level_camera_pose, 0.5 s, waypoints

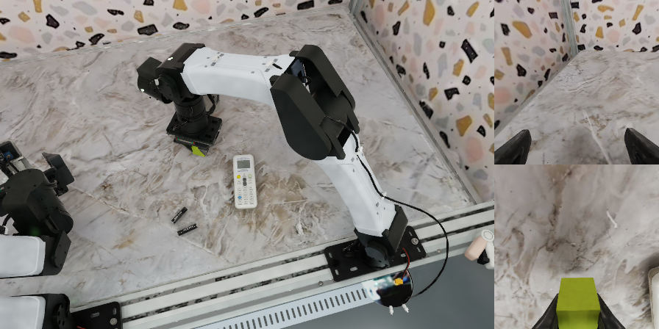R -111 657 426, 0 100 0, 96 0 -29, 29. L -454 597 338, -66 21 72, 75 14 65, 94. Camera 698, 0 86 50, 100 0 0
R472664357500600500596500471029 L387649334434521572575514565094

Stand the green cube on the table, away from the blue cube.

R472667356502600498596498471023
